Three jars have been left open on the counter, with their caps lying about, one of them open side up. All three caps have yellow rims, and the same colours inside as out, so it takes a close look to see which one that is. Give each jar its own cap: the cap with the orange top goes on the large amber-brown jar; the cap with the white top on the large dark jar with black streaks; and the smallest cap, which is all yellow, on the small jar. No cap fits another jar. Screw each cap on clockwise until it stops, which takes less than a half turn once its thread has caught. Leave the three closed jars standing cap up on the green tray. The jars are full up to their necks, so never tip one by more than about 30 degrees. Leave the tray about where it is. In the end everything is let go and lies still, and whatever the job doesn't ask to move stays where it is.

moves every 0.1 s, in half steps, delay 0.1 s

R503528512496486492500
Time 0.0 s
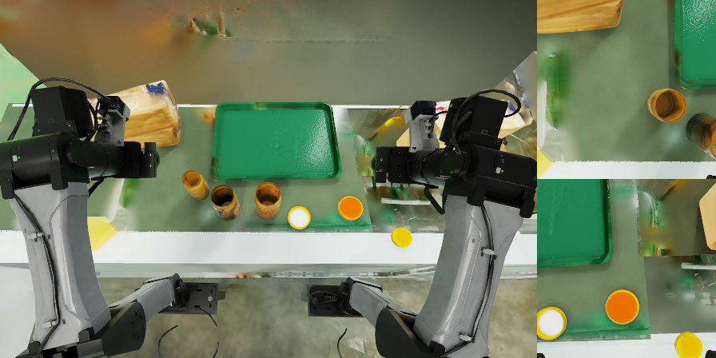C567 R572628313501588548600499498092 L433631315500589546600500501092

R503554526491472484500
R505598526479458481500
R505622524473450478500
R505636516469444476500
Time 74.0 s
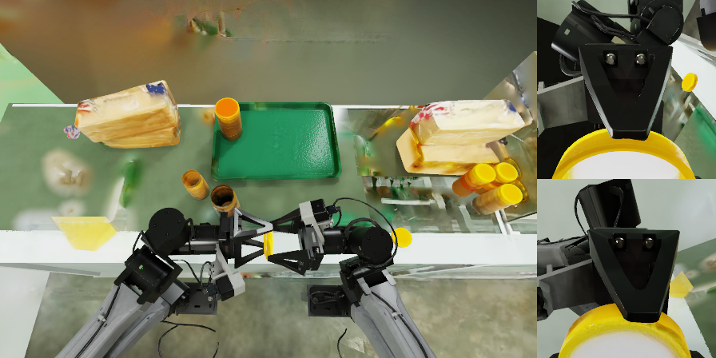C567 R503636273400492496494537593069 L506637274600508503493593463080

hold
R504500498 L481506481496506502500
R508502500502500498490 L462510462494512506500
R513506509504502496490 L445514477487496511500
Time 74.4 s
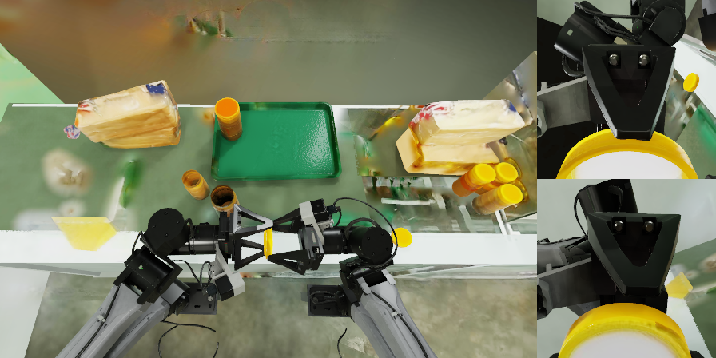C567 R503636273400492496494537593069 L506637274600508503494593463091

R517510517508506494490 L439514491481480515500
R514516527512508491490 L444522503471462526500
R508520536515508487490 L450538505462450536500
R498520540517508483490 L454562509453448549500
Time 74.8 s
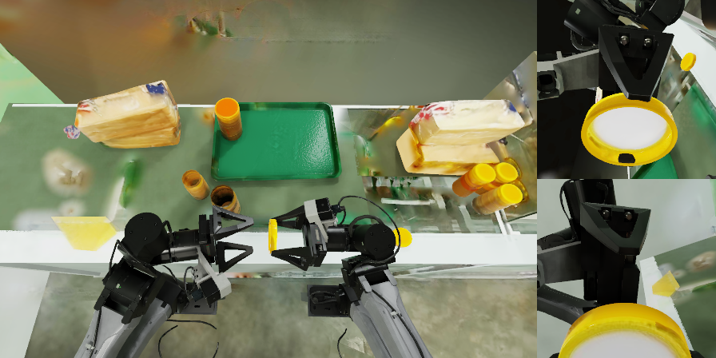C567 R506639276400495501499532595069 L496636274597514518495590457091

R492516544523510479490 L453582515443446559500
R486520545524510471490 L447598525440444567500
R483528547524512465490 L442604529438444576500
R477538547525510454490 L434606532448442581500
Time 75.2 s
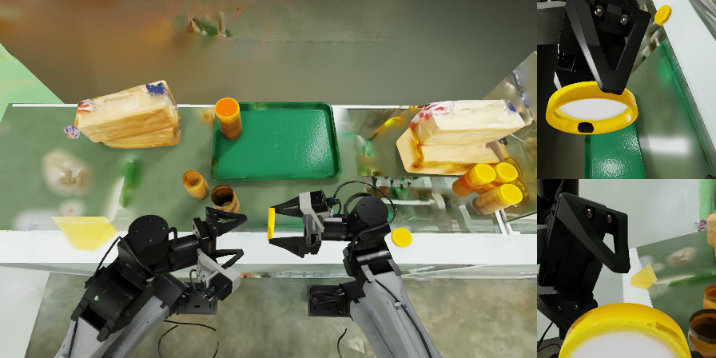C567 R504640283400503504505521598069 L492643277584542533486576437091

R477548545527506444490 L425600528457444587500
R481552545530500434490 L423590520479452587500
R488554541532494426490 L421578516495458588500
R500556536534484420490 L424576510515474589500
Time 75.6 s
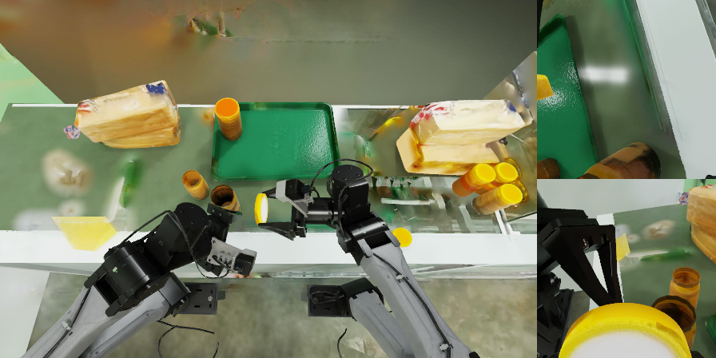C567 R499645292404527509511507599069 L485657280551578536475554420091

R508554532535476416490 L427574512529486591500
R520554527533470412490 L435560522541498590500
R527552521529464412490 L441556527547506589500
R535546516525458412490 L450540535551512591500
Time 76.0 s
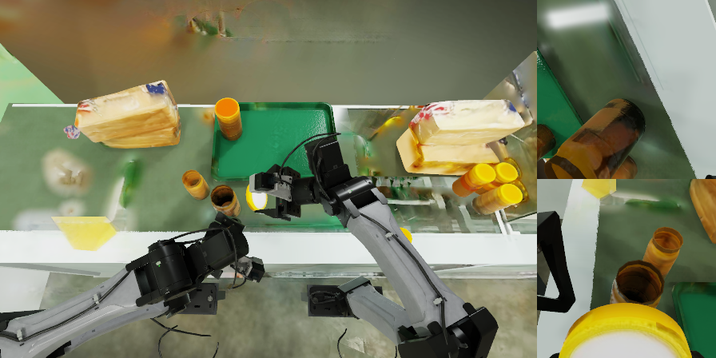C567 R497650302420559508499485599069 L481668281517587547453549427091

R541544516523454413490 L458526536551516589500
R547540513519450413490 L468512542547520591500
R551536513515448411490 L474504544545522594500
R555530513511448415490 L480498543539522594500
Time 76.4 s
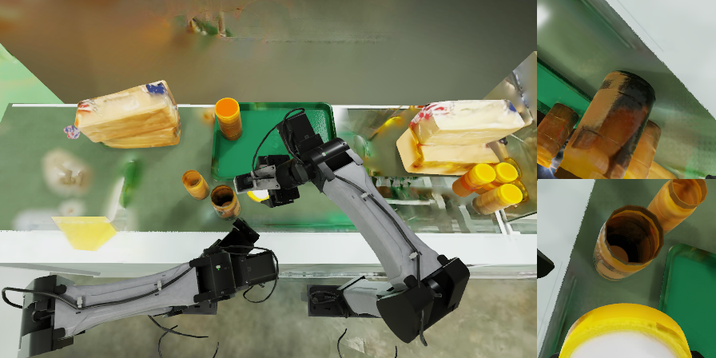C567 R498656309447585506472476593069 L481675285489576565428539442091

R557526511509448417490 L488490543533524594500
R558520503504454428490 L492486540525522587500
R554512499500460436490 L494484536521520581500
R547506489497472452490 L489480527514516565500
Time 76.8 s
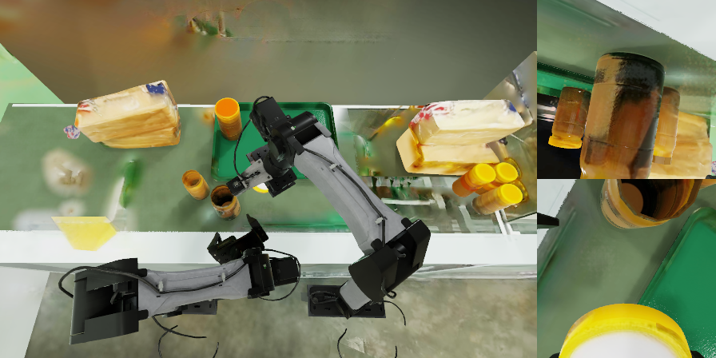C567 R501660316477597506444482581069 L482679291469558576413516453091

R541500484494480464490 L483480519509512554500
R535498476493488474490 L481482513506506534500
R527496476491492482490 L480490509505502520500
R521496477491494486490 L478490507503500520500
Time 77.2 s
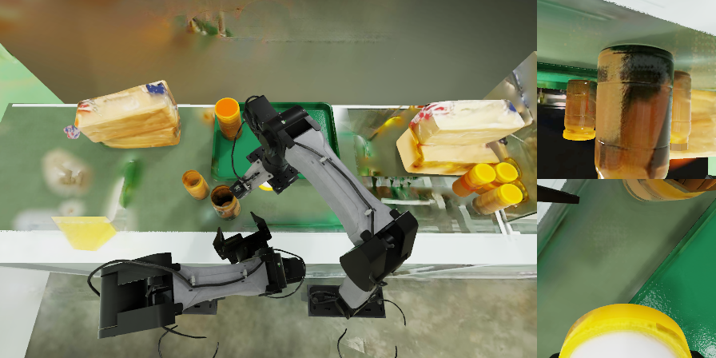C567 R505660317489599506436488576069 L483679293465550580410507457091

R517496477491494488490 L478492505501500520500
R515496477491496488490 L478490503501500520500
R515496477491496488490 L478490503501502520500
R515496477491496488490 L478490503501502520500
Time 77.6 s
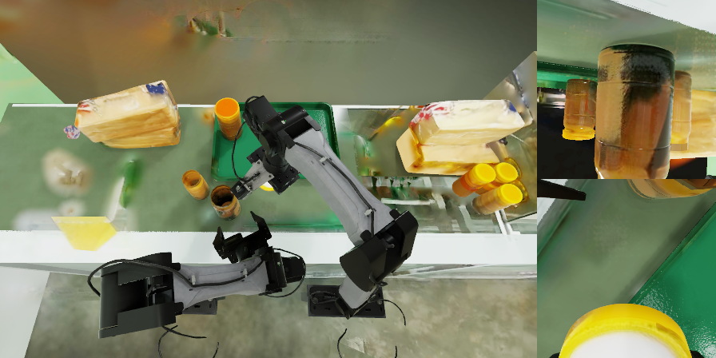C567 R505660317490599507435489575069 L483679293465550579410507456091

R515496477491496488490 L478490503501502520500
R515496477489496491490 L478490503501502520500
R515496477489496491490 L478490503501502520500
R515496477489496491490 L478492503501502520500
R513496479491498490490 L480492501499500520500
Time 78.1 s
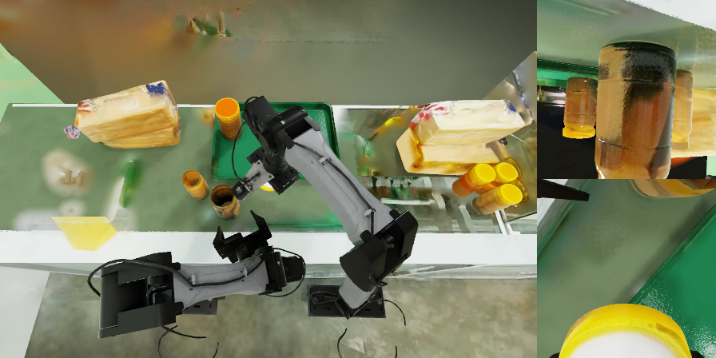C567 R505660317491599507435489575069 L483679294465548580410507456091

R513496479491498490490 L482496499499500518500
R513496479491498490490 L484496497499500516500
R513496479491498490490 L486494499499500512500
R513496479491498490490 L488494499499500510500
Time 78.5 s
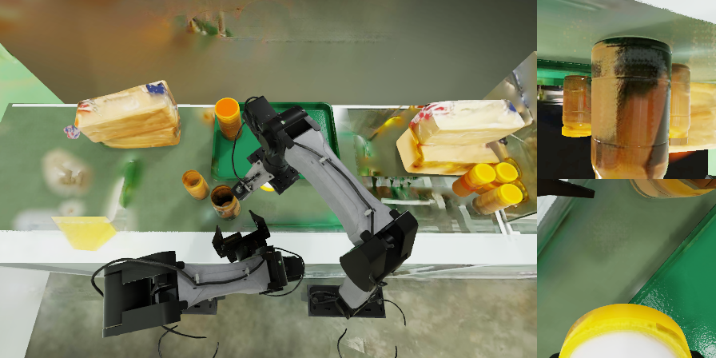C567 R505660317491599506434489575069 L482679294463547580410504456091

R513498479491498490490 L488494499499500510500
R513500481492498492490 L488494499498500508500
R511502487494500494490 L490494499498500508500
R508500492496500496490 L490494499498500508500
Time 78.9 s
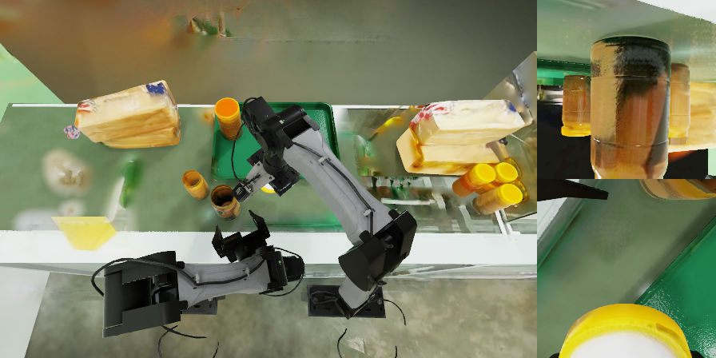C567 R506660315493600504434492574069 L482679294463547580410503456091

R506500494 L490494497498500508500
R506500494 L490496497498500508500
R506500494 L490494499498500508500
R506502494 L490494499498500508500
R506502494 L490494497499500510500
R506502494 L490494497498500508500
R506502494 L490494499498500508500
R506502494 L483504519498502508500
R506502494 L476512539498502508500
R504500496 L473518552498502506500
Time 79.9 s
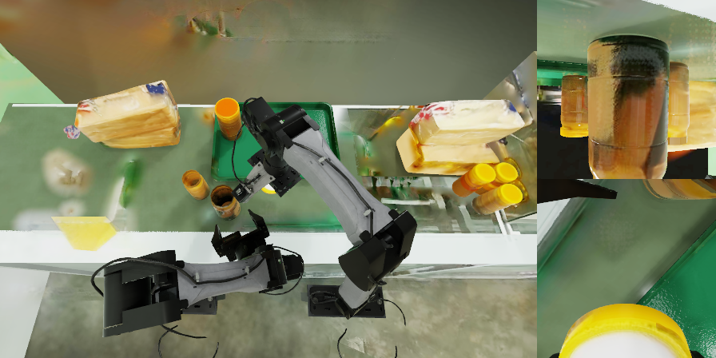C567 R507660315494600504434493575069 L480680295461546580411501455091

R502500496 L487514551
L500508544502508498500
L510502530502508498500
L507502524502508498500
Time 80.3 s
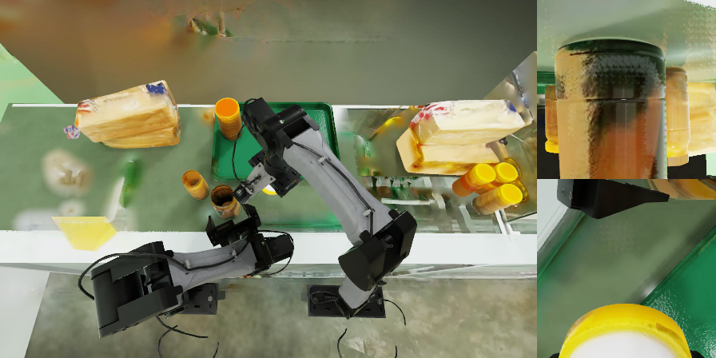C567 R507660314495600503434495575069 L475683302458546578411498454091

L505500522502508498500
L499500522
L499498522
L503496518504504498500
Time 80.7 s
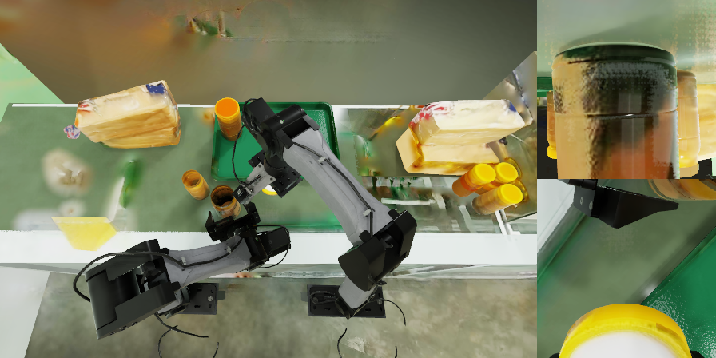C567 R507660314495600503434495575069 L475684305459547579411497455091

L503498516
L503498518
L499500516
L501496512
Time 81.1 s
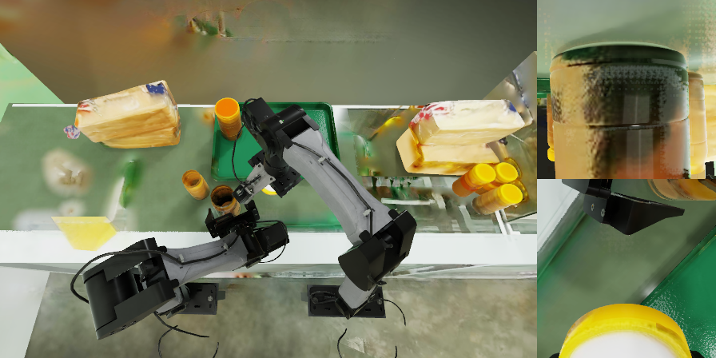C567 R507660314495600503433495574069 L474685307460546579410498456091

L504494508
L506492506504504496500
L504492504
L502492504
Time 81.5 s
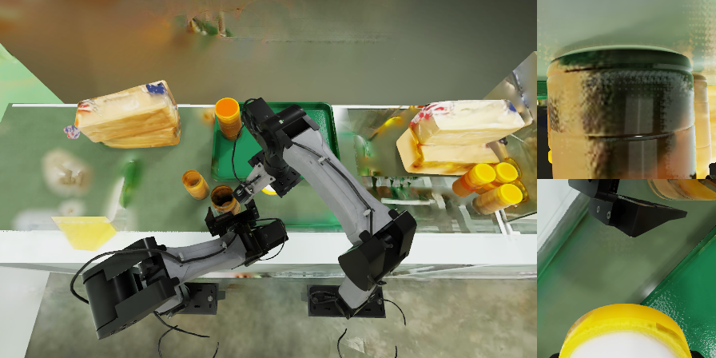C567 R507660314495600503433495574069 L474686309460546579410497456091

L502490504
L502490502
L502490502
L502492502
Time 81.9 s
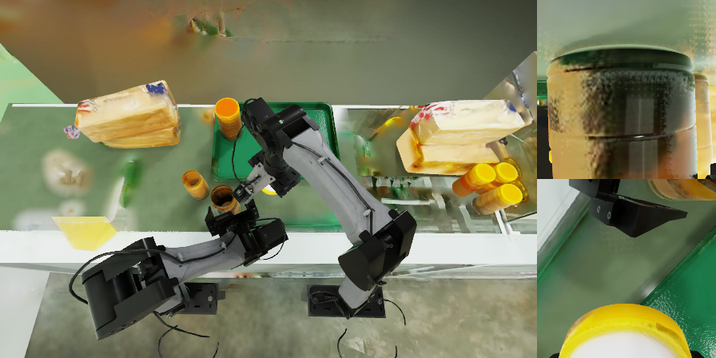C567 R507660314495600503433495574069 L474686309460546579410497456091

L502492502
L502492502
L502492502
L502492502
L502492502
L502494502
hold
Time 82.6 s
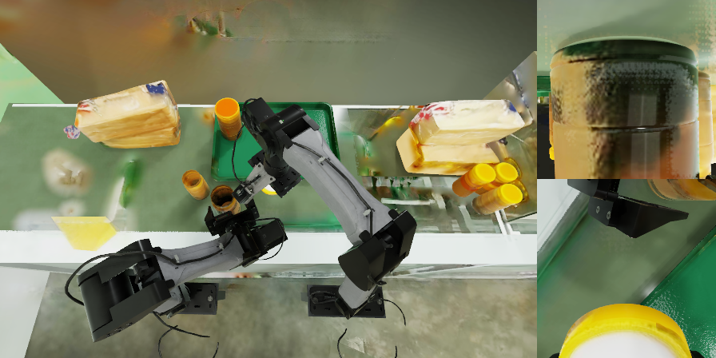C567 R507660314495600503433495574069 L474685309461546580410499457091

hold
hold
L500500500500500500460
L500500500500500500460
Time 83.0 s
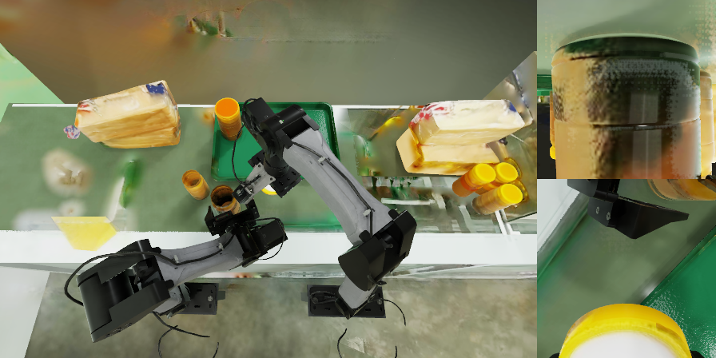C567 R507660314495600503433495574069 L474685309461546580410499457091

L500500500500500500460
L502500500500500498460
L502500500500500498460
L502500500500500498460
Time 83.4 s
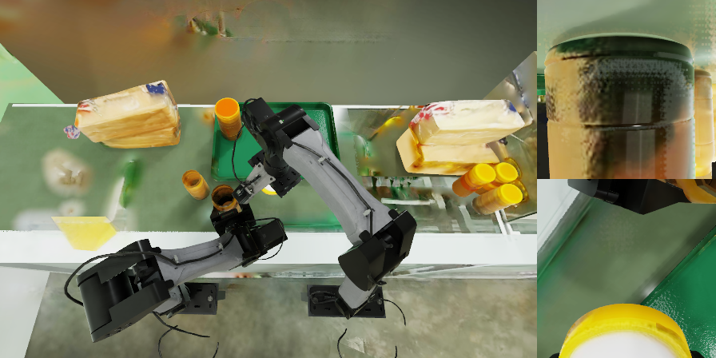C567 R507660314495600503433495574069 L474685309461546580410499457061

L502478506506498500490
L503454510514498499490
L510442507514498499490
L516430503514500501490
L537432490514502501490
L553438479514506499490
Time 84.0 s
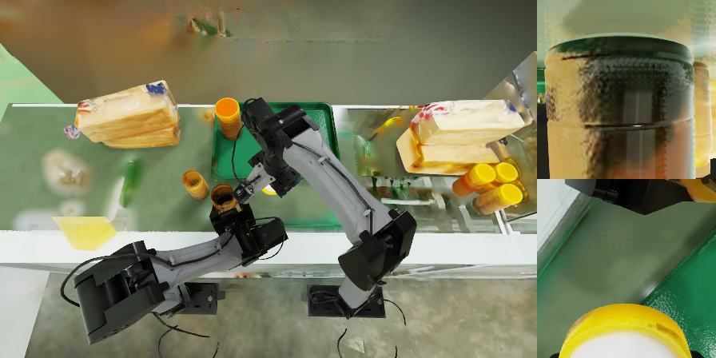C567 R507660314495600503433495574069 L475682309461546580410498457061

L560462467510506499490
L554488459506504504490
R484496493500492498490 L536508464502498506490
R465490486500486498490 L522516471502494506490
